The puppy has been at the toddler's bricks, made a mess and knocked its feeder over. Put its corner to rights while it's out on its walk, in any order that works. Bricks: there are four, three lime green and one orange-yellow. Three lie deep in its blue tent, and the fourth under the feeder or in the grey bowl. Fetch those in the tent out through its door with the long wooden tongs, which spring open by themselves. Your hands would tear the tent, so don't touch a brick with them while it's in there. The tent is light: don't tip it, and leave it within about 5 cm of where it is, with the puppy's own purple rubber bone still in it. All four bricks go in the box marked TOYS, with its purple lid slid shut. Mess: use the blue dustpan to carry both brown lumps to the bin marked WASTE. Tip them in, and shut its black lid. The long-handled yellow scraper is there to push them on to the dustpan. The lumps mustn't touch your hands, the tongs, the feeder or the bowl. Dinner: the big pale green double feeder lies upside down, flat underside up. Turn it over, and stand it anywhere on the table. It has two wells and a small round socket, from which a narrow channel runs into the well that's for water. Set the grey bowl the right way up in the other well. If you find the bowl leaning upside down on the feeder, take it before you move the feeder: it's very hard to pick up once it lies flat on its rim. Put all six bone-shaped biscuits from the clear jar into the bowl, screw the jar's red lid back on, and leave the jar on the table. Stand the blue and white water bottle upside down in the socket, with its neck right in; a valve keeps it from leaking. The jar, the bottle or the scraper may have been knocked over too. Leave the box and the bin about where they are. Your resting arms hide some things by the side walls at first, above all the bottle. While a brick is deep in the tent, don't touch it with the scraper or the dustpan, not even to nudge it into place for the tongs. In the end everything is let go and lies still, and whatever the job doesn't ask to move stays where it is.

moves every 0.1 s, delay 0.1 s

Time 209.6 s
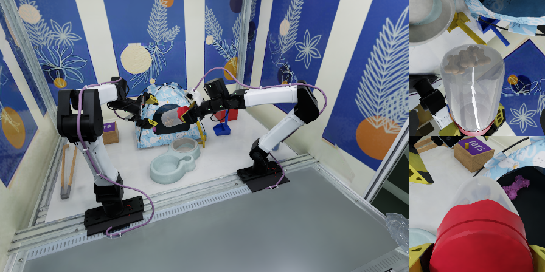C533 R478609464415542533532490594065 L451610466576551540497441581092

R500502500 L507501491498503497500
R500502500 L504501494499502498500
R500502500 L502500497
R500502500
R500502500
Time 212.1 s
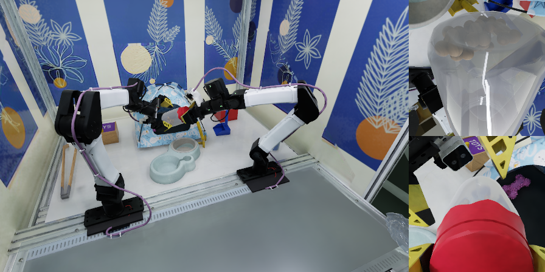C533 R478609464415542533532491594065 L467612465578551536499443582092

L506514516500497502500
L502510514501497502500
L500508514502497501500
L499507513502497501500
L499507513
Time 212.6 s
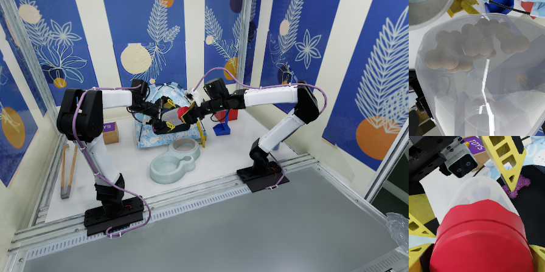C533 R478609464415542533532491594065 L470614466578552536498444583092

L499506513
L499506513
L499505510
L500503507
L500500504
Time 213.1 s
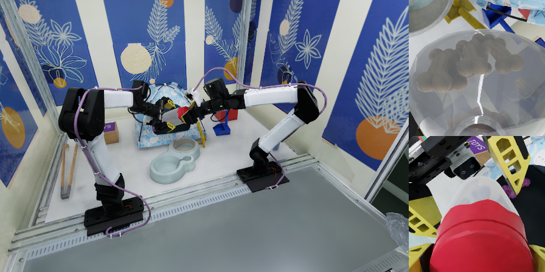C533 R478609464415542533532491594065 L469616468576552538497443582092

hold
hold
hold
hold
L500500499499501500462
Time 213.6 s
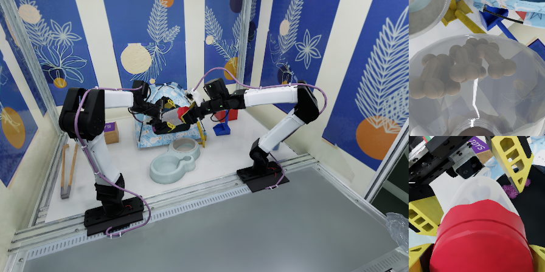C533 R478609464415542533532491594065 L469616469576552539497442582092

L500500499499501500462
L500500499499501500479
L501499499500501500482
L500499499500501500482
L500499499500501500482
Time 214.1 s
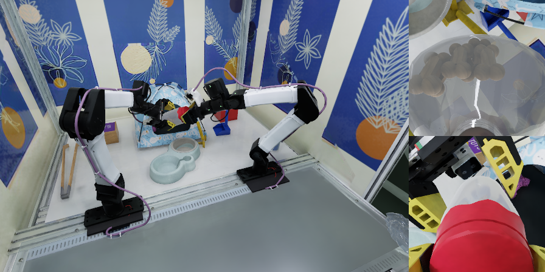C533 R478609464416542533532491594065 L469617469576552539497443582074

hold
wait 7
L501498499
L501498499
hold
hold
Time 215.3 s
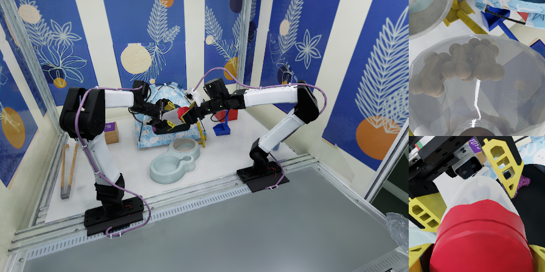C533 R478609464416542533532491594065 L469617469576552539497443582074

hold
R500499500507497498490
R500498500513494496490
R500498500523488493490
R500498499532484490490
R500499500538481488490
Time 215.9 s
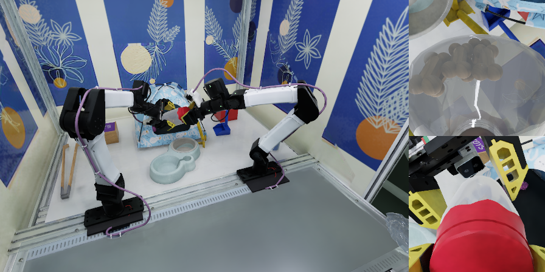C533 R478609464415542533526479594065 L469617469576552538498443582074

R500499499541479487490
R500499499542478487490
R499499498542477487490
R499499498542477488490
R500499498541477488490
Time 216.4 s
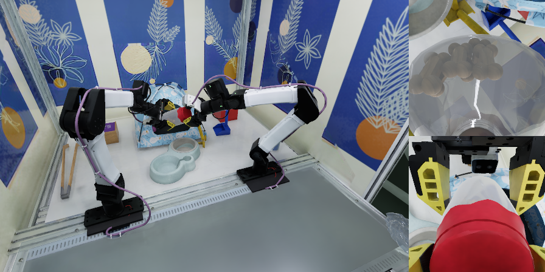C533 R478609464415542532497436577065 L469617469576552538498443582074

R500499499539478489490
R500499499537479489490
R500499499533481491490
R500499499529484492490
R500499499523487494490
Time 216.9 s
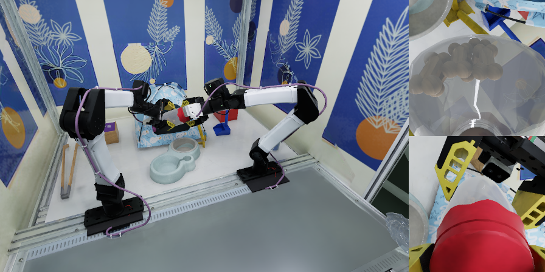C533 R478609464415543530470413539065 L469617469576552538499442582074

R500499499518489496490
R499499499512492498490
R499498499507494500490
R499498499504496501490
R499498499502497502490
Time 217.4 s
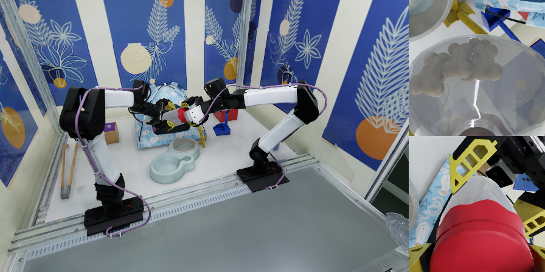C533 R478609464415543530462410520065 L469617469576553538499442582074

R499498499501497502490
R499498499500498502490
R499498499500498502490
R499498499
R499498498
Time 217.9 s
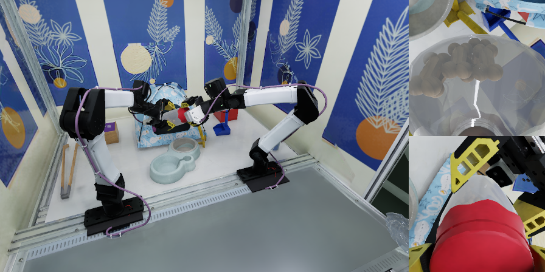C533 R479609464414543529461410518065 L469617469576553538498443582074

R499498498
R499498498
R499498498
R499498498
R499498498
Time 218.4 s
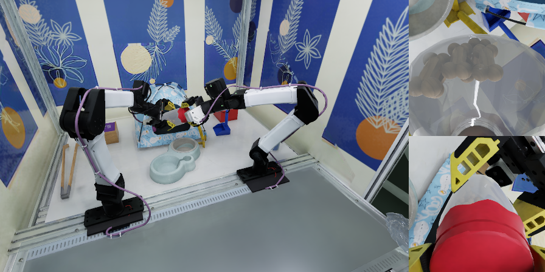C533 R479610464414542529462409518065 L469617469576553539498443582074

R499498499
R499498499
R499498499
R499498499
R499498500
R499498500
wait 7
R502500499499499498490
R504502499498499496490
R504499500498499496490
R503496501499500496490
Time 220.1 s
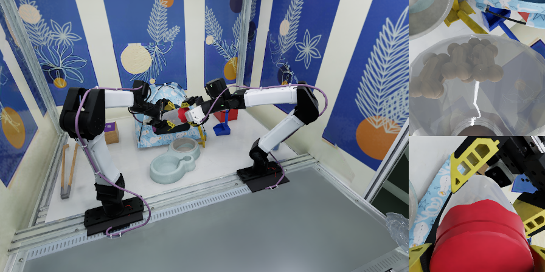C533 R479609464414542528462409518065 L469617469576553538498443582074

R503496500499500496490
R502497499499500496490
R502498500499500496490
R502498500499500497490
R502498501500500497490
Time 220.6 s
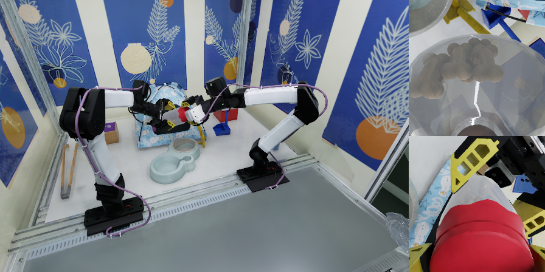C533 R479609464414543527461410519065 L470616469577552538497444583074

R502499500500500497490 L499501501
L498502501
L498502501
L498503501
R501502501 L497504501
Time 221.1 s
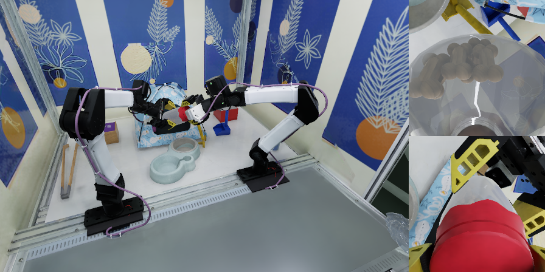C533 R479608464415544527460410519065 L470615469578551538497444583074

R500502501 L497504501
R500502501 L497504501
R500502500 L498504501
R501502500 L498504501
L498504501
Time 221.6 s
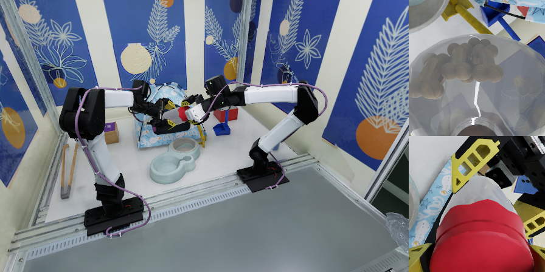C533 R479608464415545527459411519065 L470615469578551538497443582074

R501501501 L498504501
L498504501
L498503501
L498503501
L498503500
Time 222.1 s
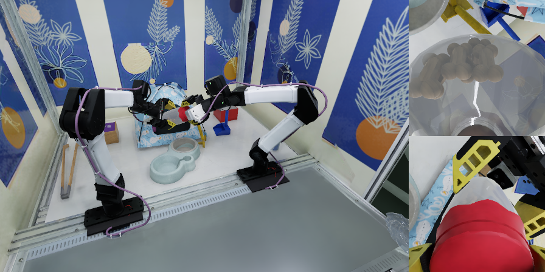C533 R479608464415545527459411519065 L470616469577551538498442582074

L498503500
L498503500
L499503500
L499502500
L499502500
R507501498499500498490 L499502500
R514502495498500497490
R524496491499500497490
R533491488
R533488488
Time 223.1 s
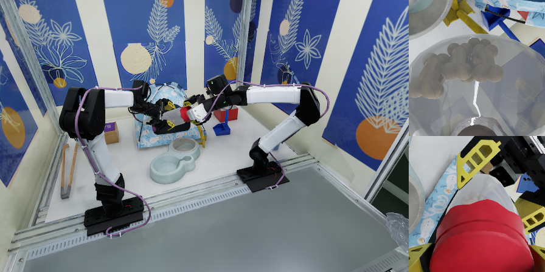C533 R482607462415546527458411519065 L469616469576552539498443582074

R529489490500500499490
R522499495499501497490 L502499499
R517508499499502496490 L502499499
R512512501498502495490 L496503504504499501490
R509512501499502495490 L490506510509497503490
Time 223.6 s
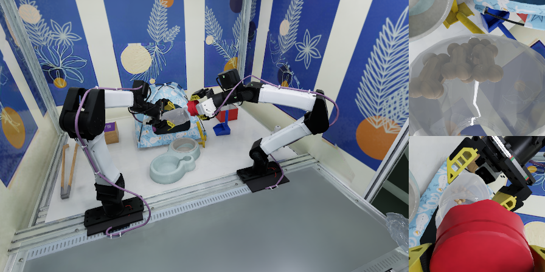C533 R489599459413541526463409517065 L469617469575553539498443582074

R508512501499502495490 L479518515515494507490
R508511501499502496490 L470529518519491511490
R507510502499502496490 L461535519520489513490
R507510502499502496490 L460530521522488513490
R506510502499502496490 L462524520522490514490
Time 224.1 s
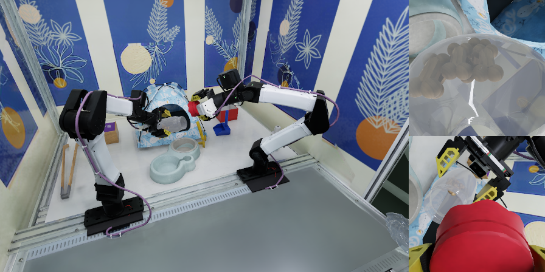C533 R490600459413542526461409518065 L461629472567556549498436577074

R505508502500502497490 L465523518521490515490
R504506502 L473517514519493518490
R502505503 L480515511517496521490
R501505503 L489506509516499524490
R501505503 L496500507516501527490
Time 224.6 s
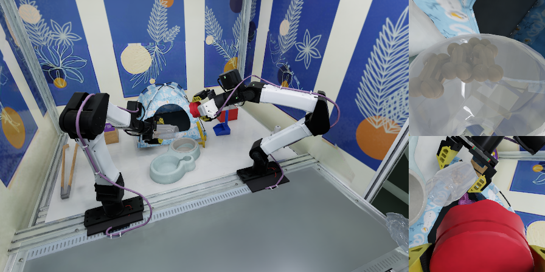C533 R491600459414544526460410518065 L451639475551558563505425565074

R500505502 L503495504516503527490
R500505501 L503491503517503528490
R500505500 L501486504517502527490
R499504500 L501485504517502527490
R499502499 L502486504517502527490
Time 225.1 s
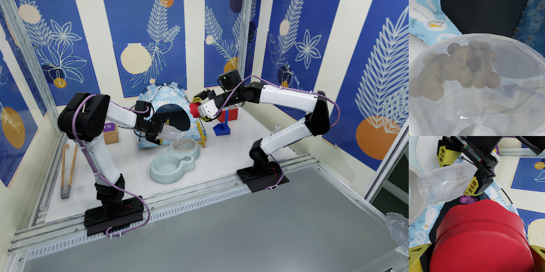C533 R492601459415544528459411518065 L455639475538561569532421552074

L502485504517503527490
L503483504518503527490
L504480505519503526490
L505479505520504526490
L505478506520504525490
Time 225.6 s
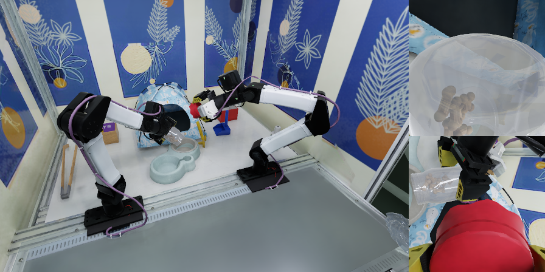C533 R492602459415545528459411519065 L460639474526561575560429537074

L505478506520503525490
L506479505520503525490
L507481504519504525490
L507484504519504525490
L507488502518504525490
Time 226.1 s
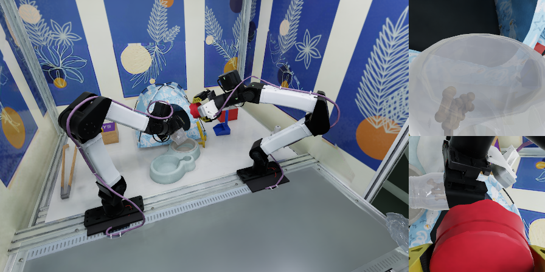C533 R492602459415545528459411519065 L466634474518552583582445517074

L507493501517504525490
L508497499516504526490
L508498499515504526490
L508498498515504524490
L507498498514504522490
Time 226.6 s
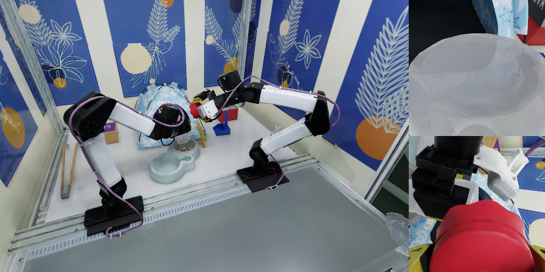C533 R492602459415545528459411519065 L472631473515542589595469499074

L505500497512502519490
L504501498510502516490
L501502498507500511490
L498504498505499507490
L496504499504498504490
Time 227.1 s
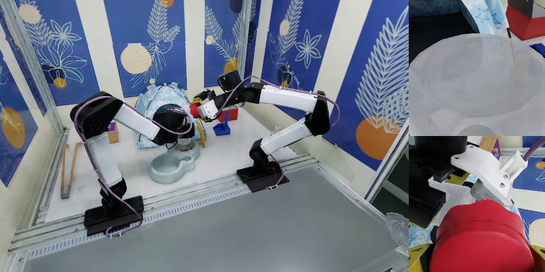C533 R492602459415545528459411519065 L477631472514536592599488490074

L496504499503498503490
L496504499502498502490
L496504499502498502490
L496504499502498501490
L496504499502498501490
